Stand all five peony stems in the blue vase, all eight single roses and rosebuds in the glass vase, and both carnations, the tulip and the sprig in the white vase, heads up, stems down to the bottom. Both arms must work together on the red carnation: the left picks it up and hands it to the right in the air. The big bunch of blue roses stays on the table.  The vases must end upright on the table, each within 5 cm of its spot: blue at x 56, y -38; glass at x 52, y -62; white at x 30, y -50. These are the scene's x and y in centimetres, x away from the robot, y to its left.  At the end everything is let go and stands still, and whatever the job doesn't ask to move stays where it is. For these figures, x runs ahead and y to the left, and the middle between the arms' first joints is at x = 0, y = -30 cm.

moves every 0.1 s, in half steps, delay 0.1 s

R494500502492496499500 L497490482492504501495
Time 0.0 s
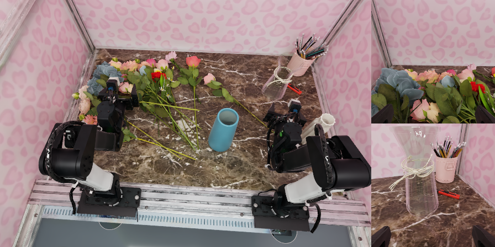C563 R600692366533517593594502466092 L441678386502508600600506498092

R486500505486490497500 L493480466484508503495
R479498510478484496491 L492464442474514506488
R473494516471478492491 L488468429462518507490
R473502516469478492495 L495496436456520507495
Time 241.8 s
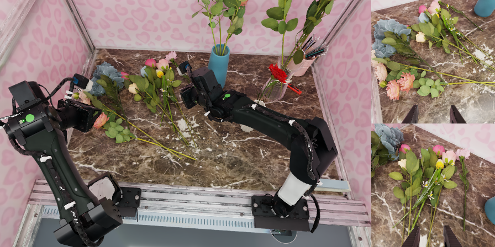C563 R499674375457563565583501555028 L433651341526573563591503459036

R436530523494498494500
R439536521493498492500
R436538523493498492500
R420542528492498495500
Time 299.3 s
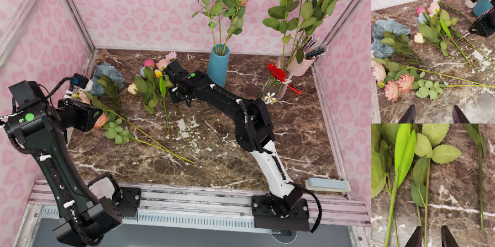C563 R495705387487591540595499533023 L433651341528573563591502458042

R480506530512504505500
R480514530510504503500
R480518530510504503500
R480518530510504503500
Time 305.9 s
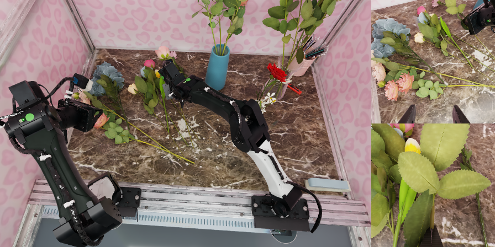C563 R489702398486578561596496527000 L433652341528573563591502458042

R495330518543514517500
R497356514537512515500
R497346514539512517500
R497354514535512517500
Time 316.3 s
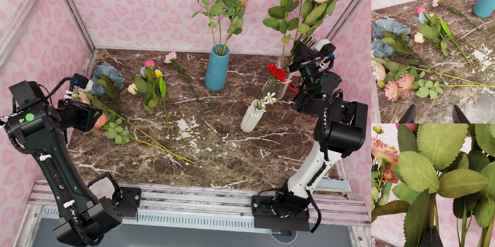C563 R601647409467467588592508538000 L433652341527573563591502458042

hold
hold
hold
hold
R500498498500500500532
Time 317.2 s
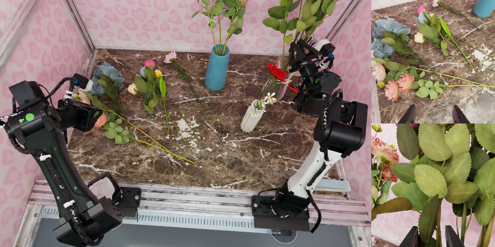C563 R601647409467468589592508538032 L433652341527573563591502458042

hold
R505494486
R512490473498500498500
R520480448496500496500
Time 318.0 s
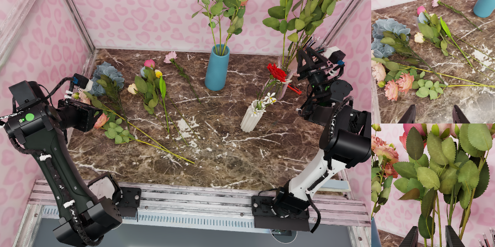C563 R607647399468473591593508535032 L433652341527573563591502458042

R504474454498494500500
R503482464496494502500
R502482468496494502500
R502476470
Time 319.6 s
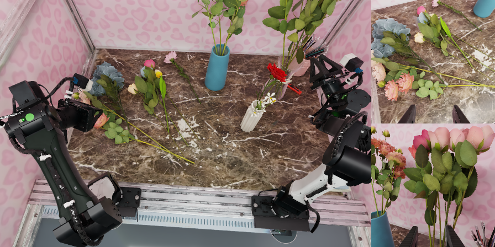C563 R611643387466476591593508537032 L433652341527573563591502458042

R498488494
R500496498
hold
hold
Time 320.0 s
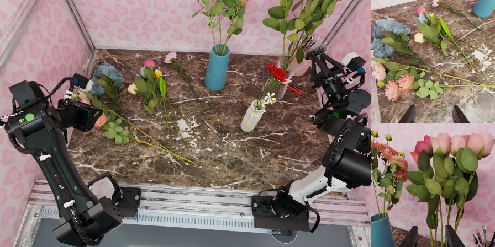C563 R611641386466475591592508537032 L433652341527573563591502458042

hold
L514508519496496496500
L527516540493490492500
L541524561489484489495
L538526573489474487495
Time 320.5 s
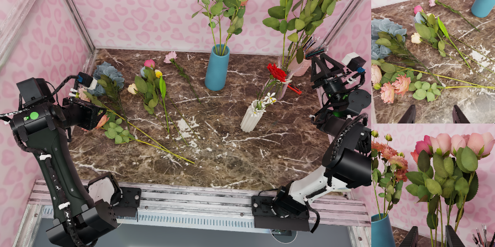C563 R611641386466475591592508537032 L436653344530574561590499457041

L530524582489466487500
L511516565493470490500
L511514567495468490500
L520514571495468488500
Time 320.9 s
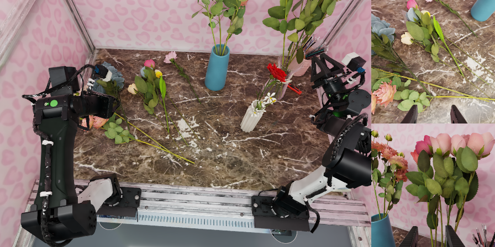C563 R611641386466475591592508537032 L443659353530577556593490465038

L536516577495470486500
L525514562497476490500
L521512565497474490495
L527510568497474488495
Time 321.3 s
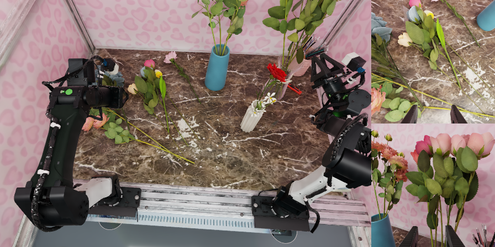C563 R611641386466475591592508537032 L448663362528579554595483475037

L542516579495474486500
L531504566499480490500
L530492570503478490500
L532488576505476488500
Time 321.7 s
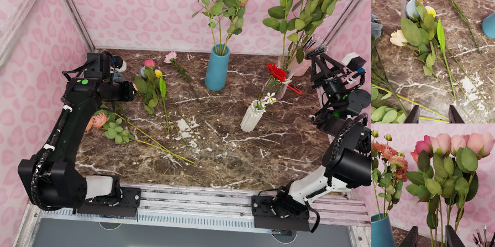C563 R611641386466475591592508537032 L454669370527582550596477485033

L545496587501474486500
L533498568501480490500
L533498566501478488500
L538496571501478488500
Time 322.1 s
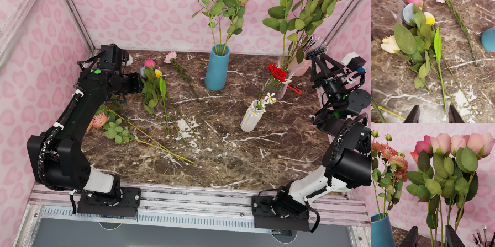C563 R611641386466475591592508537032 L459673379527583549596471495033

L549500584501476486500
L537500567501482488500
L535502563499480488494
L538500569499478488494
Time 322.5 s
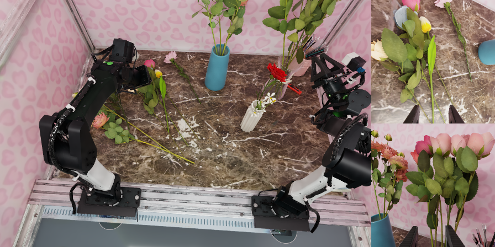C563 R611641386466475591592508537032 L465676388528583548594466505032

L551502584497476486500
L541504563499482490500
L539510559497480488500
L539508561495478488500
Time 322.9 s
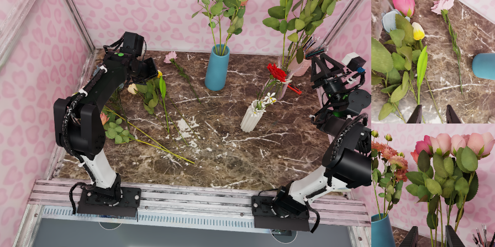C563 R611641386466475591592508537032 L471679398529584546591461514028

L550510578495476486500
L541510557495482490500
L538520551493482490495
L538522555491480489495
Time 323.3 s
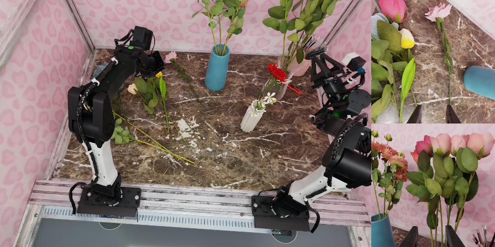C563 R611641386466475591592508537032 L477682408530583546586455524026

L548524571491478487500
L538524547491484491500
L535538537489486493500
L533546540489486493500
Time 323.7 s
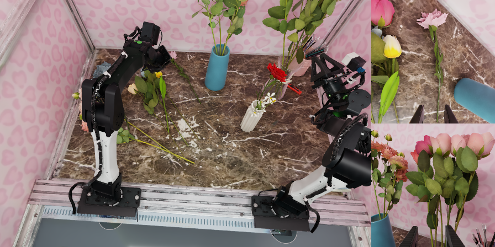C563 R611641386466475591592508537032 L482685417532583546582451532024

L538550553491486493500
L533544538492490497500
L526548524494492498500
L519542517
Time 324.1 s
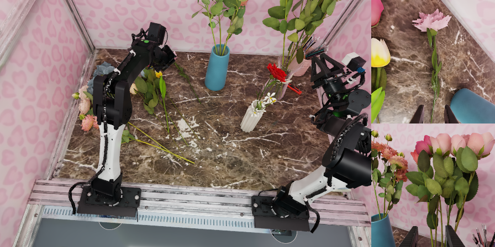C563 R611641386466475591592508537032 L486693424532584545578450538024

L518540521
L518540525
L518534525
L518520521
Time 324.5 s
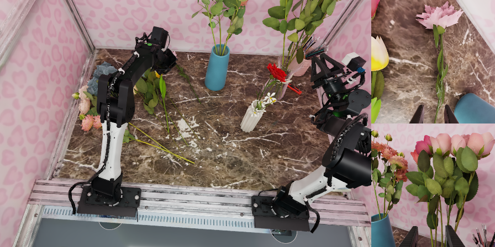C563 R611641386466475591592508537032 L487699425531585542577451541024

L518512519
L516508519
L518514519
L516520519
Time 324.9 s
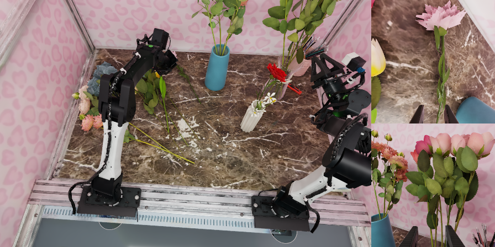C563 R611641386466475591592509537032 L488701427532585543577451540024

L515522517
L515516515
L515508513
L515504513
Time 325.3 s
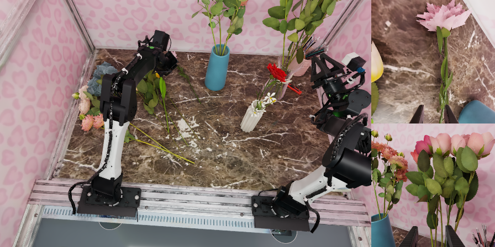C563 R611641386466475591592509537032 L488704427532585543577451541024

L515502511
L515504511
L513504509
L513504509
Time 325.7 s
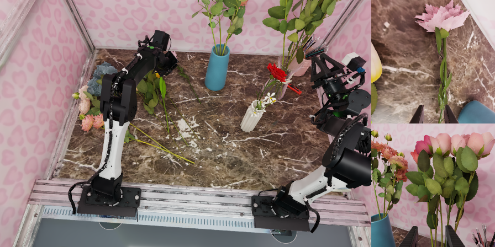C563 R611641386466475591592509537032 L488704428532584543577450540024

L511504507
L506504506
L500500504
L496500504
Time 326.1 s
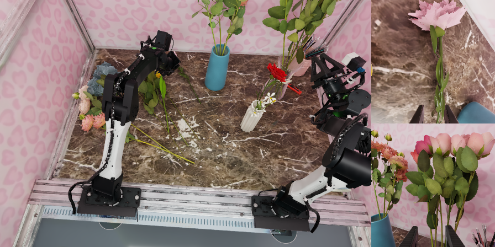C563 R611641386466475591592509537032 L490705429532584544577450540024

L496498502
hold
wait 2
L505508508
L513518515
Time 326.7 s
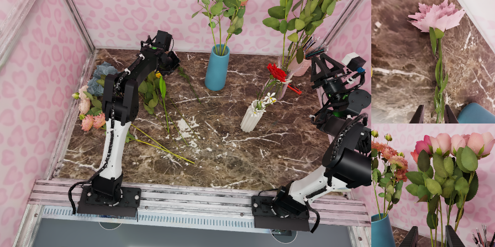C563 R611641386466475591592509537032 L490705429531584545577450540024

L518528523
L520536519498500502500
L521536512
L516526503
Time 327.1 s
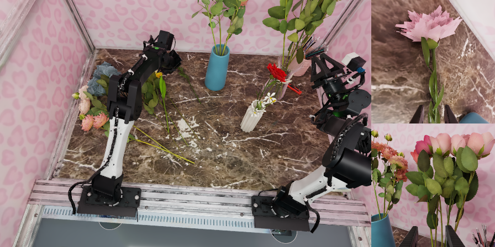C563 R611641386466475591592509537032 L492708434531583547577449539024

L514520501
L508518499
L506520500
L506524498
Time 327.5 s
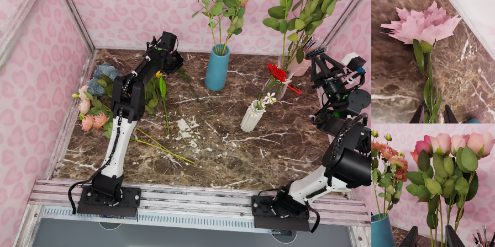C563 R611641386466475591592509537032 L494711437531582547577449538024

L506522494
L508522493
L508520493
L508516493
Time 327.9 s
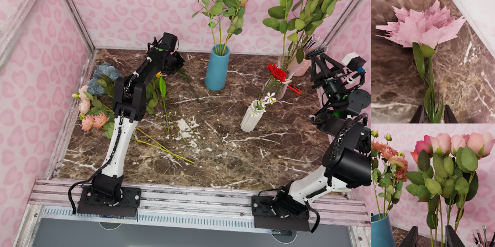C563 R611641386466475591592509537032 L495713438531582547577449539024

L505514492
L503512488
L501510488
L501510488
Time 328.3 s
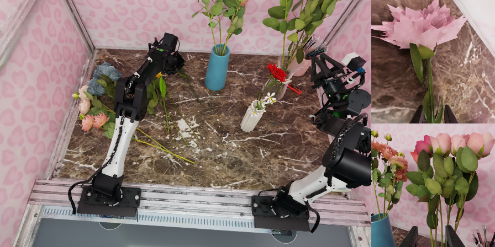C563 R611641386466475591592509537032 L495714438531583547577449539024

L501510488
L501508490
L501506492
L502506494
L500504498
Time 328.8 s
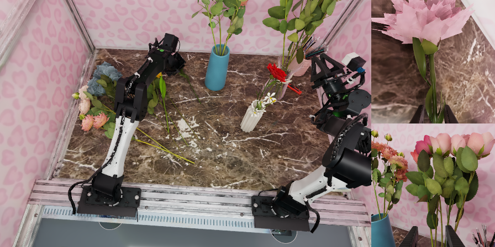C563 R611641386466475591592509537032 L496714437531584545577450539024

hold
hold
L500502500502500500476
L500502500502500500476
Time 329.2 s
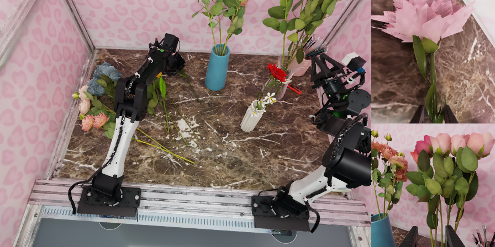C563 R611641386466475591592509537032 L496714437531584545577450539015

L500502500500500500493
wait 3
L498484498504502502500
L498470496506504504500
L495442490513508507500
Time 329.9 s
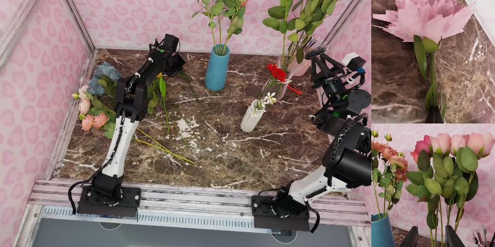C563 R611641386466475591592509537032 L496715437531584545577450540000

L493414487517512509500
L494382474525518510500
L500352470533522507500
L503328458541526505500
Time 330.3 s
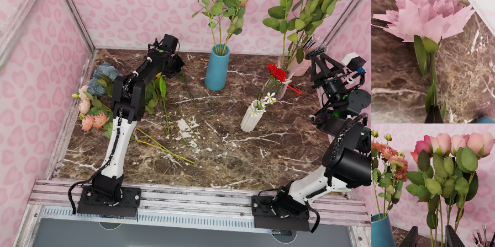C563 R611641386466475591592509537032 L494712432529585544582454535000

L508350479538520501500
L508352475540522501500
L506360469540524501500
L502360446537528505500
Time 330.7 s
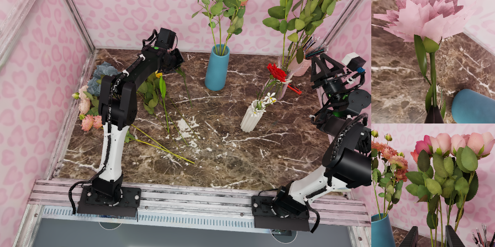C563 R611641386466475591592509537032 L494693424532579552587453518000

L504346446540528503500
L508336451542528501500
L509362461536524499500
L508394471530520498500
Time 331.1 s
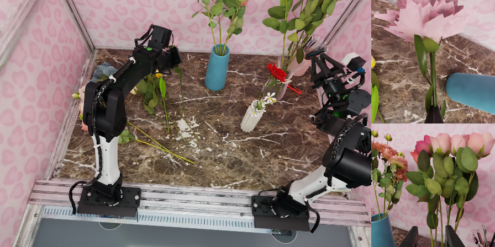C563 R611641386466475591592509537032 L494675415536573559589455501000

L507432483520514496500
L507456491514510497500
L508460497512508495500
L508460497512506495500
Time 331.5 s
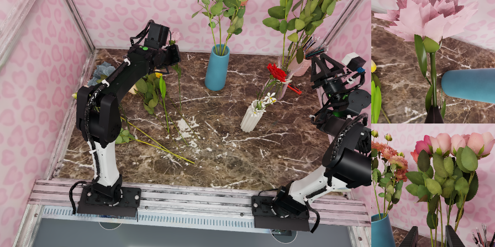C563 R611641386466475591592509537032 L494671413537571560590457495000

L508460497510504493500
L508460497510504493500
L506460498510504493500
L506464500510502495500
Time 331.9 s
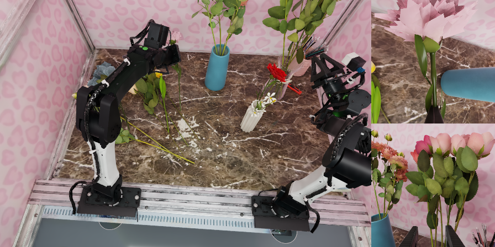C563 R611641386466475591592509537032 L494669413539569561589456493000

L504476500506502496500
L502492502
L500504502
L498506502
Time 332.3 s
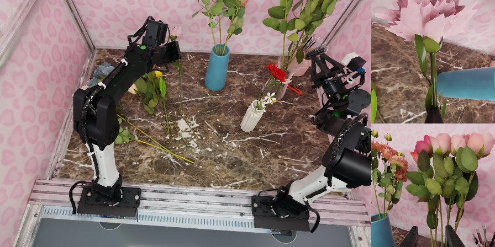C563 R611641386466475591592509537032 L495665413541566562588454491000

L498506502
L498506502
L498506502
L498506502
L498506502
L498506502
L498506502
L500506500
L500506500
L500506500
L498506502
L500506500
L500506500
R485500487494498494500 L513494491506506498500
R472500474485496491500 L525482482510512495500
R452500454477492486500 L542464471519520490500
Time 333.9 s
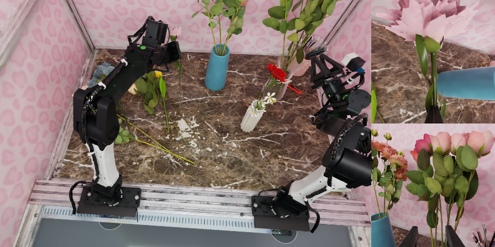C563 R610643385465479591592510537032 L495666413542566562588454490000

R437488437472490480500 L557442457527528484500
R444494446477492482500 L553426460531528484500
R450512448469490482500 L555404460536530479500
R458532449461490485500 L557396459540530477500
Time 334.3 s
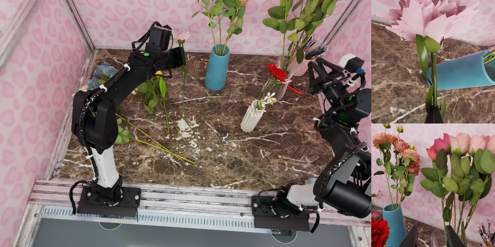C563 R602638376461489592592503539032 L503664407552560560584451476000

R467536456463490489500 L549414462535526481500
R478522446465490487500 L555414458535528481500
R491512438465488485500 L559412455536532479500
R496504444471490486500 L547420458533528481500
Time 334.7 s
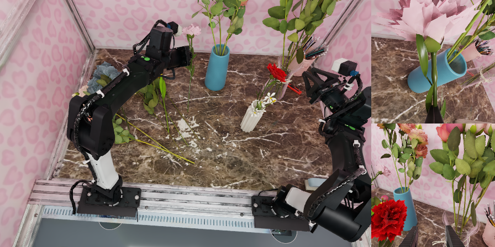C563 R600643370459506591591505541032 L510657403563550560577448462000

R503500434471486484505 L551414454534530479500
R512508425467484485505 L554408450538530479500
R513508433471484488500 L547416454535526481500
R509512431471480490500 L550412448536530479500
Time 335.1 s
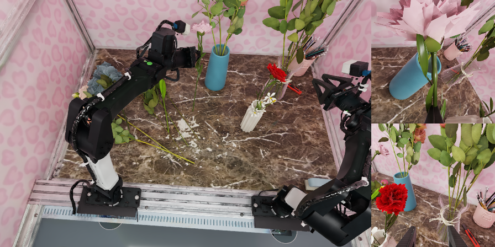C563 R608641360462524589592500539036 L519649397575537555566448445000

R504522427467478493500 L550406446538532477500
R499514436476480496500 L540416451534526479500
R487506441482482497500 L546412444536530479500
R476502446486482501500 L549406440538532477500
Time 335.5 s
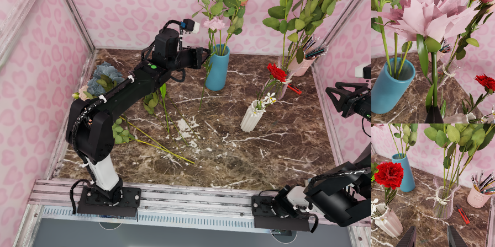C563 R613645353459539583590502544036 L526642393584525548554451432000

R479492460492486501500 L540414447534528479500
R482488473496490502500 L544412444534528479500
R477488482498492504500 L548412442536530479500
R479486488500494504500 L540420451533526481500
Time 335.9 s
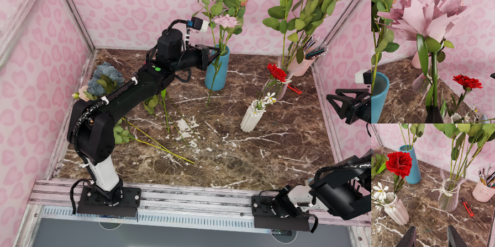C563 R613645349456542579588502547036 L533636387590515540542455421000

R485486491 L546414448536530479500
R488484495 L550418450536530477500
R490486497 L545434458533526481500
R492488499 L548436452533528481500
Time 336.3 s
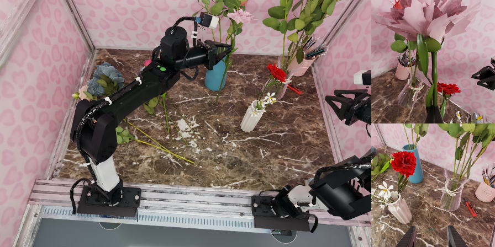C563 R611645348455543578587503549036 L540626380596502529527463411000

R494492498 L550428448534530479500
R494494500 L541432455531526482500
R496494500 L548436450531526482500
R498496500 L554444448529526482500
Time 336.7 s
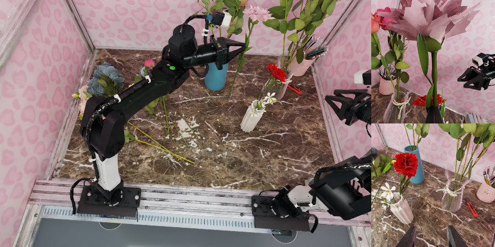C563 R611644348454542578587504549036 L548619375599493515513472405000

L558448449529526482500
L561466453523520486500
L551480462517512491500
L544486469511506493500
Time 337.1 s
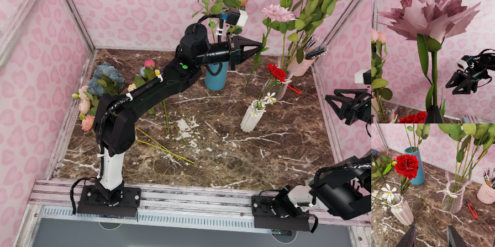C563 R611644348454541578587504549036 L558614369599485502500481402000

L536490475510504493500
L531490484508502493500
L519490492508500493500
L516490495506498494500
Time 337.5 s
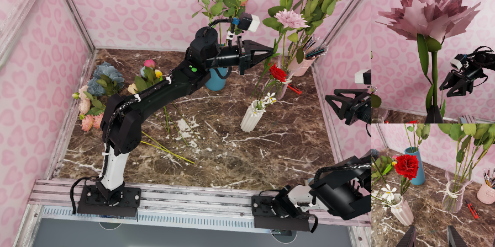C563 R611644348454541578587504549036 L564614364599485497495484401000

L514490495506496494500
L517488493506496494500
L519488492506496494500
L520490494506496496500
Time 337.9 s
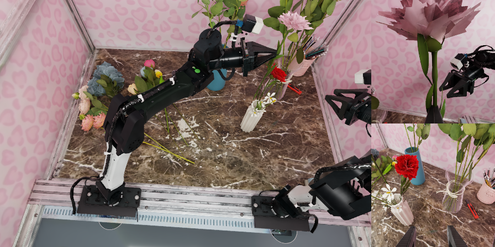C563 R611644348454541578587504549036 L567615363599484497495485401000

L514492497504496496500
L508492499504496496500
L504494502
L504494502
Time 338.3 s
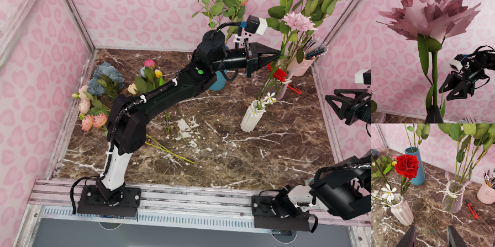C563 R611644348454541578587504549036 L569615363599484497495486401000

L504492502
L504492500
L502492498
L500494498
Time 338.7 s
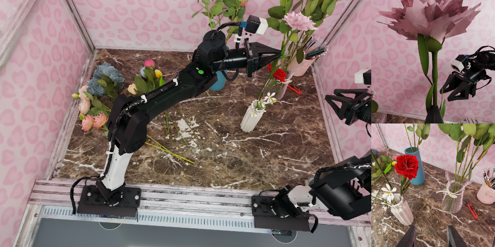C563 R611643348454541578587504549036 L569615363599483498496486401000

L500494498
L498496500
hold
hold
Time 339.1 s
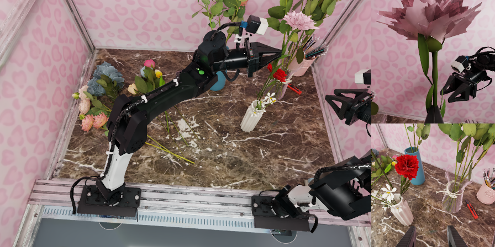C563 R611643348454541578587503549036 L569614363598482499496487401000

hold
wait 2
L494508498498502498500
L488516499494502496500
L486540499492502495500
